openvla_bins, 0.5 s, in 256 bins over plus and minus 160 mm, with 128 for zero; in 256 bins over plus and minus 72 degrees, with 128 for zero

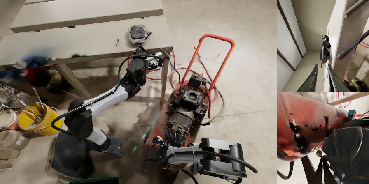R 212 299 831, 38 -9 92, 31 -93 -22, 0. L 11 -221 725, 3 -90 43, 13 43 89, 24. Camera 1343, -9 -49 -87

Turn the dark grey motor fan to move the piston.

119 124 135 129 128 128 0 128 128 128 128 128 128 67
